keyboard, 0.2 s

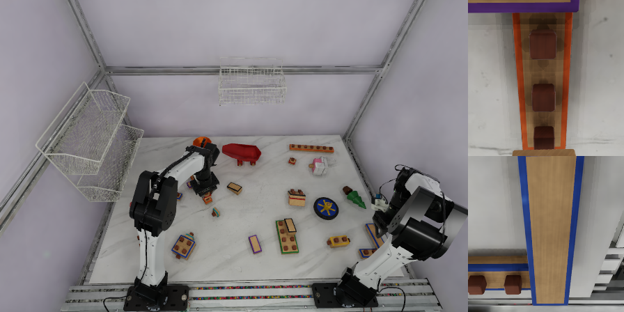R 549 798 308, 1 94 -35, 100 0 2, 56. L -111 821 490, 0 100 0, 86 0 51, 30. Camera 878, 0 76 65, 100 0 0

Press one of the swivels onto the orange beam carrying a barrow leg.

R> x1 L> f6 x30
